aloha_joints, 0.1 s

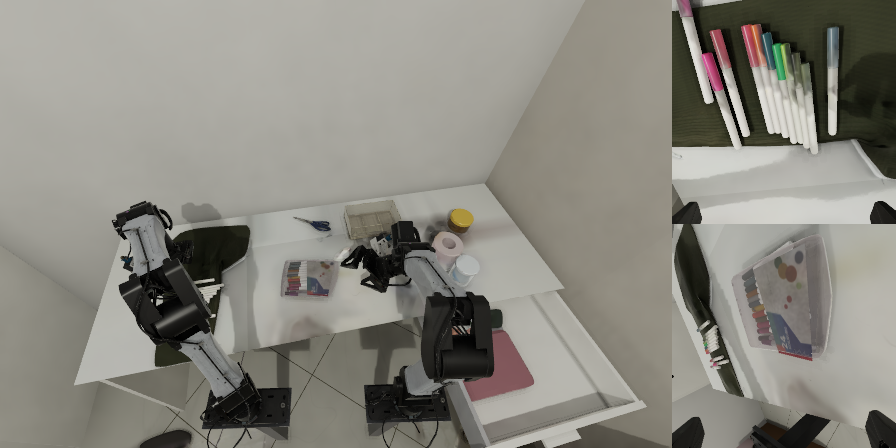R joints 0 87 56 -41 -44 27, 309 -81 138, 22 70 -67, -23 -63 -74, 93. L joints 34 109 98 -79 1 -59, 303 399 151, 1 0 -100, 100 5 1, 94. Camera -122 0 883, 64 -3 -77, -3 -100 2
[0.586, 1.908, 1.717, -1.372, 0.011, -1.038, 0.99, 0.009, 1.518, 0.979, -0.711, -0.776, 0.463, 0.98]

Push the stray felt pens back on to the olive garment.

[0.573, 1.869, 1.759, -1.471, 0.004, -1.005, 1.00, 0.009, 1.518, 0.979, -0.711, -0.776, 0.463, 0.99]
